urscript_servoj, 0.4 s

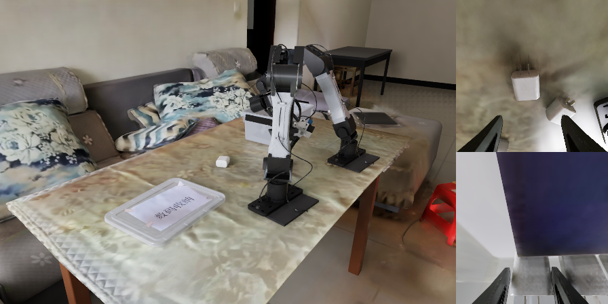R joints 10 119 81 -79 -1 2, 268 -181 34, -43 -6 -90, 13 -99 0, 51. L joints -57 86 58 -64 0 62, 128 32 79, -1 4 -100, -87 49 3, 71. Camera -533 988 553, 64 -66 -39, -71 -70 0
servoj([0.1661, 2.0700, 1.4197, -1.3727, -0.0190, 0.0373]) # right
rq_move(114) # right
servoj([-1.0024, 1.4994, 1.0154, -1.1245, -0.0063, 1.0824]) # left
rq_move(59) # left

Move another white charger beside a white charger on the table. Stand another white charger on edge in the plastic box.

servoj([0.1563, 1.9724, 1.5358, -1.4911, -0.0157, 0.0253]) # right
rq_move(117) # right
servoj([-1.0131, 1.5370, 0.9708, -1.0400, -0.0058, 0.9895]) # left
rq_move(56) # left
